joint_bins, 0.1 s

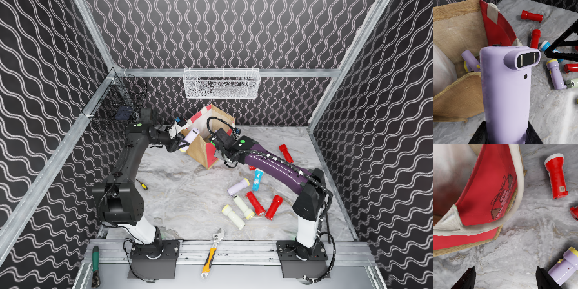R joints 50 110 106 -56 25 64, 357 10 222, 60 8 -80, -26 -92 -29, 59. L joints 1 94 91 -58 46 50, 383 190 277, 35 -71 -61, -89 -46 2, 34. Camera -130 48 891, 63 0 -78, 1 -100 0

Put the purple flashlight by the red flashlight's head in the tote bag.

128 129 128 124 128 134 163 129 132 135 130 130 123 0
